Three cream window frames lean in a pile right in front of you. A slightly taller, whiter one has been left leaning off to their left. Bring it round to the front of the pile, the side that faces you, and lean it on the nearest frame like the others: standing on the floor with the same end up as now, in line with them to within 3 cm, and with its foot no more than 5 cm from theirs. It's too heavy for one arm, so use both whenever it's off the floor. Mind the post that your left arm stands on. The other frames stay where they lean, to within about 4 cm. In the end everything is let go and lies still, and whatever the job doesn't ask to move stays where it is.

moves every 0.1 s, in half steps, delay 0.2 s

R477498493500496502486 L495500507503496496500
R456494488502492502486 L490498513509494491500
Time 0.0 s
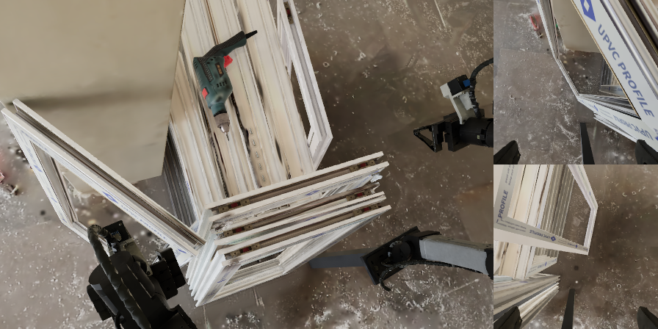C568 R649681339478587544588499547094 L489677255480591535590503544094

R431490479503488504492 L485496524514490486500
R420486476505486507500 L482494531520488481500
R416482477507488509500 L483488537524488481500
R442484488507494507500 L490486530520490485500
R442482486507496509500 L490484532520492483500
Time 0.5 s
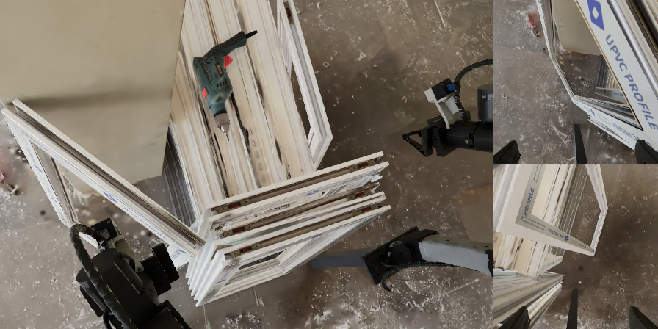C568 R636681334472587541583501556080 L486679257484591538587495549094

R435480484507494509500 L488482534522490481500
R418478479508490511500 L483484539523490479500
R438480488507494509500 L490486532520492483500
R438476490510496511500 L490486532522492483500
R432472487510496513500 L488482534524492481500
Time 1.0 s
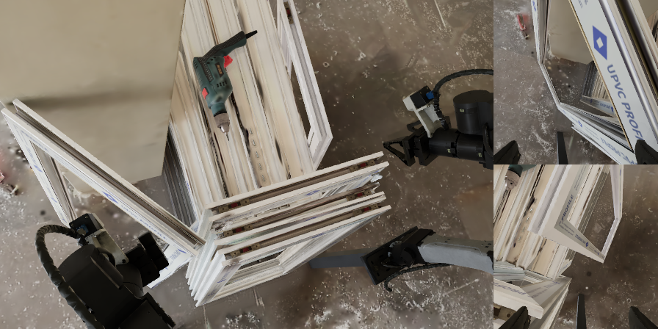C568 R623680328465585539577502564080 L483679262490589545583483553094

R416468479512492515500 L483484539525490478500
R436470490510496513500 L486486532520494481500
R436472490510498513500 L488486534520494481500
R430470487510498515500 L486482534522494481500
R414470475512492517500 L483482539525492478500
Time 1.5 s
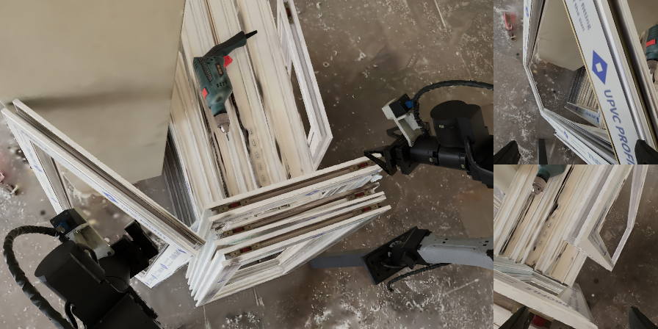C568 R611679324460583539573503568080 L480679267496585552577470556094

R434470487510496515500 L486484530520494481500
R436470488510498515500 L486482532522496481500
R429468485510500517500 L486482534521496479500
R414468473513496519500 L483482539525496476500
R433470483510498515500 L486484532520496481500
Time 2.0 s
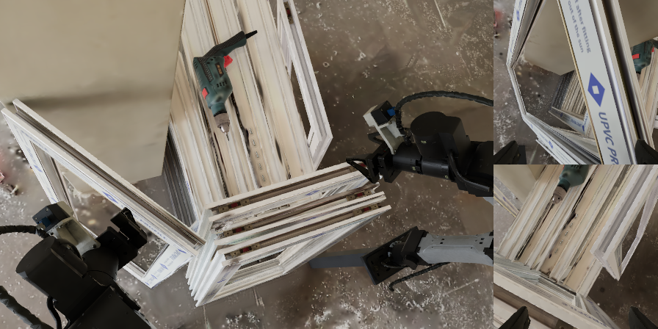C568 R597678318454580538568504573080 L477680271502580560570456556094

R431468485510500517500 L486482532521498479500
R427466483511500519500 L486480532523498479500
R413466471511496521500 L480480535525496476500
R433470481510498517500 L486482528520498481500
R433468483511500519500 L486482530519500479500
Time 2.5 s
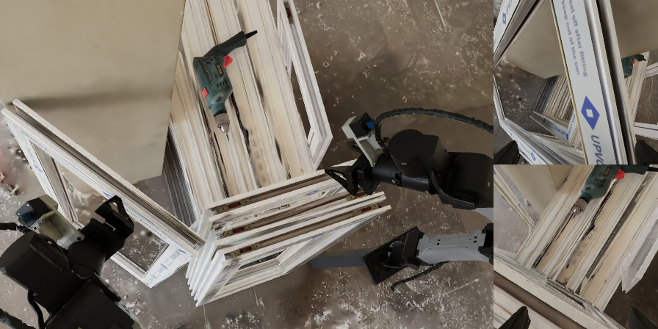C568 R582677310447576538562505578080 L473680277509573568561442554094

R429466479511502521500 L484480532521500479500
R413462469511498523500 L480482535525500475500
R431466479509500521500 L485484526521500479500
R431468479509502521500 L486482528521500479500
R428466475511502523500 L484480528521502479500
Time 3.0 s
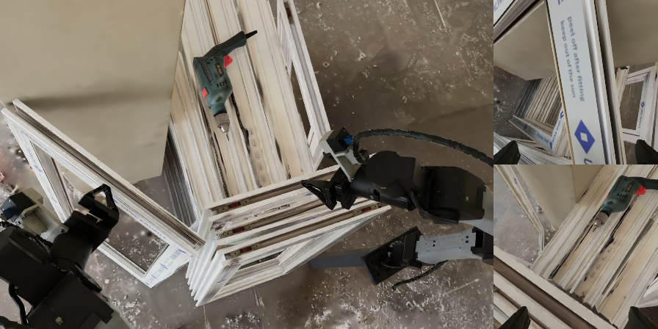C568 R570676304442572538559505581080 L469681281515566574553432550094

R414464463511500525500 L480482533523502475500
R430468473509500521500 L483486526519502479500
R430468477509502521500 L483486524521502479500
R428464475509504525500 L483482526523504477500
R416462463510502527500 L478484529525504475500
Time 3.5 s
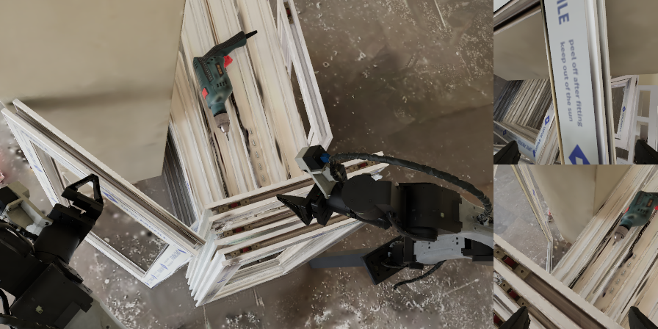C568 R559676298437567540557505582080 L466682286521557579544422545094

R434468470507502523500 L483490524519504477500
R432470471507502523500 L483486524519506479500
R428468471507504525500 L483480524521506479500
R414466461510502529500 L475482527525508476500
R431472469507502525500 L481486521519506479500
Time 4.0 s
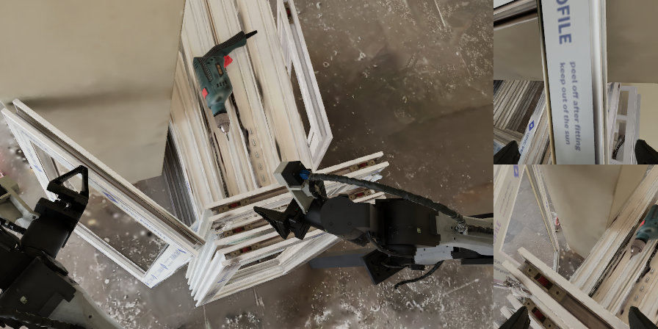C568 R546675291431559541555506584080 L462683290528547584534414537094

R434478470507504523500 L479488521521508479500
R434474472507506525500 L481484523521508479500
R427472469508504527500 L479482523521510479500
R433478468505504524500 L479486521520510481500
R453474482503504520500 L487484512516508486500
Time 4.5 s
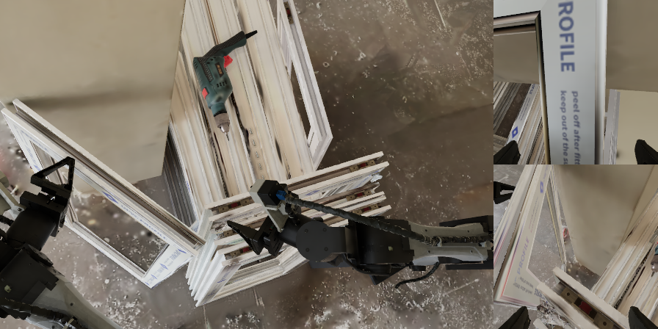C568 R533677283426552542553506585080 L458685295535536587524407529094

R462472487503506520500 L491484511515508488500
R466472490503506520500 L491484511515508490500
R466476486502504518500 L489490511513508488500
R466482484502504516500 L489494511513508488500
R468484486502502514500 L491492509511508490500
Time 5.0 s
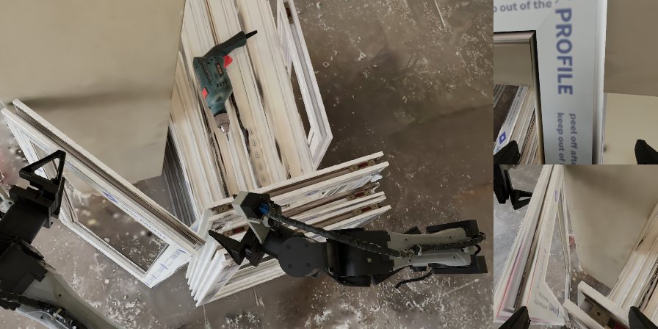C568 R527678280423547544553508584080 L455685298539529588518405523094

R472482488502502514500 L493488507511506492500
R474478489502502516500 L493488507511506492500
R474478489502504516500 L493490507511506492500
R474478489502504514500 L495496507509508493500
R479482491502502512500 L497500504507506493500
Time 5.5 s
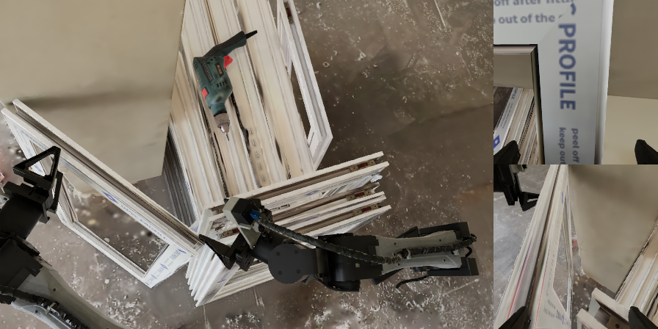C568 R523679278422544545553508584080 L454685300540524588516403519094

R485482492501502510500 L498498502505506493500
R489478495501502510500 L500492500505506495500
R491480495501502510500 L502492500505506495500
R491480495501502508500 L502492498505506495500
R491480495501502508500 L502496498503504496500
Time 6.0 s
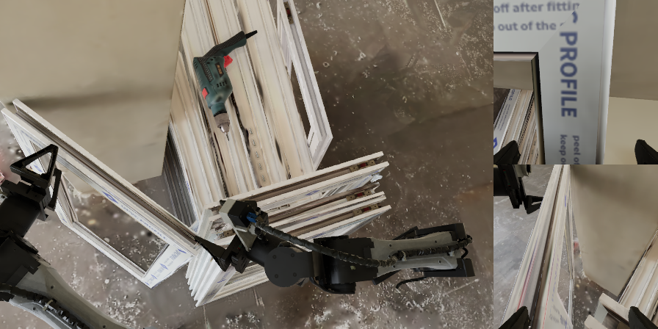C568 R522679278422543545553509584080 L453686301541523588515403518094

R491482495501502508500 L500496498
R494488497
R496496499
hold
hold
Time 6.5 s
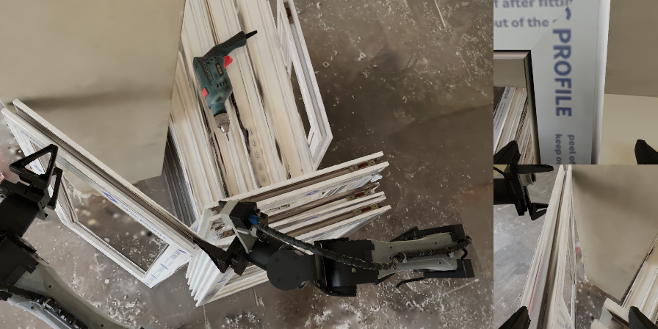C568 R520676277421540546553510584080 L453685301544520588513402516094

hold
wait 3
R497484494503502504500 L489508493501500496500
R494470489507504507500 L480514487505500493500
R482476472509504507500 L467516494507502493500
R474492459511502505500 L460516503509502493500
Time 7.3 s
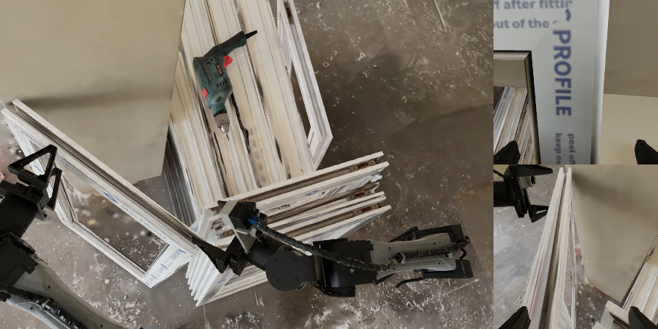C568 R519674277420538547554511583080 L452686300544519588511402516094

R468526468508502501500 L474508530507504495500
R467552482507502495500 L492496545506504499500
R478546499505504495500 L501482538506504503500
R481538509503504496493 L511478541507502505500
R485528510502502500493 L511484541505502505500
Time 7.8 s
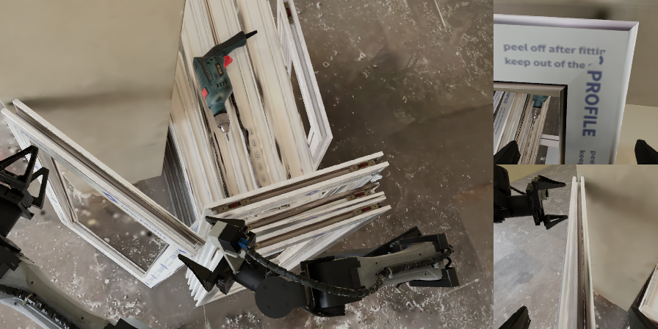C568 R513678270420534549554509584080 L446689303544515589506401514094

R485524510 L509492539
R485526510 L507500535
R487536512503502496490 L502502532499498504478
R487546512503502492490 L500500530499496504478
R490548513503502492494 L502498528499496506488
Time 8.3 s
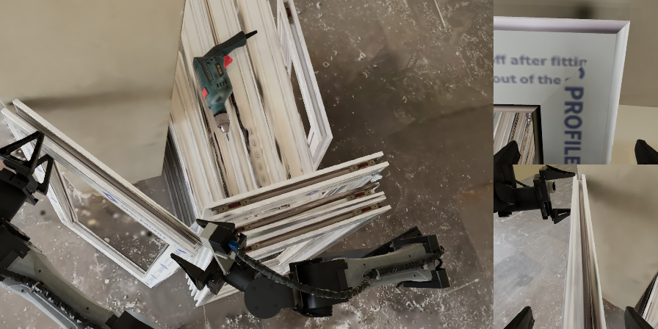C568 R511679270419532549554511583070 L448688308546513588506401511084

R490544513503502492500 L503502526
R492536515503500494500 L502502528501496504500
R494532513503500494500 L499502524
R496530513503500494500 L499502520501496504500
R498528512501500494500 L498504514499496504500
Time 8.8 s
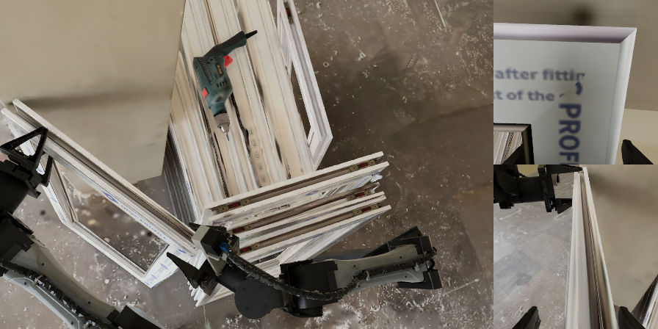C568 R509683269419532549554510583064 L448687311546513588507401511072

R500530512501500494500 L498504512499496504500
R500530512503500492500 L500504512499496504500
R500530514503500492500 L502504512
R502518512501500494500 L501504510
R501514508 L501504506
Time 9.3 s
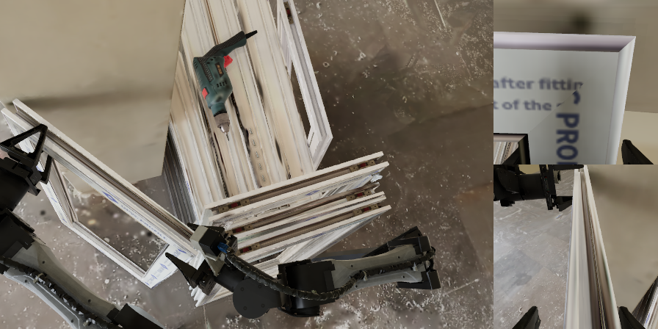C568 R508685270419533549554509583064 L448687312545514588507401512072

R500508502
R499502496
R499502496
R501502496
hold
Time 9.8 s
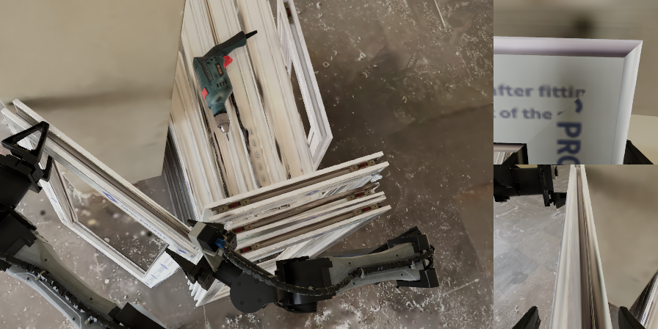C568 R508686271420534550555508583064 L448688313544515588508401512072

hold
hold
R502500500500500500483 L500502500500500500486
R502500500500500500483 L500502500500500500486
R502500500500500500490 L500502500500500500492
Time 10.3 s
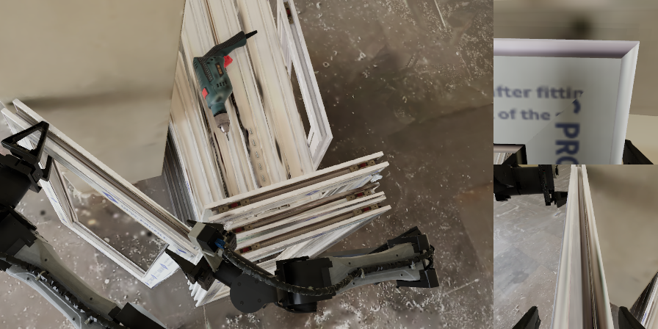C568 R508687271420534549555508583057 L448688313544514588508401512066

R500494500 L502502500
R500492500 L502500500
R500492500
R500492500500500502484 L500496500502500502487
R500494500500500502484 L500496500500500502487
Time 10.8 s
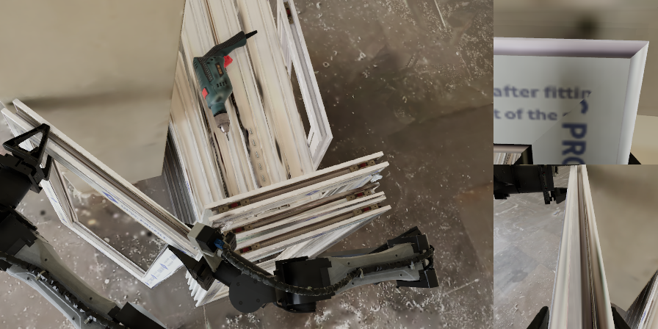C568 R509688271420535549555507583047 L448688313544515588508401512059

R500494500500500502491 L500496500500500500493
R500494500 L502498498500500498495
R500494500 L502498498500500498495
R500494500 L502498498500500498495
R500494498500500502465 L502498498500500498460
R500494498
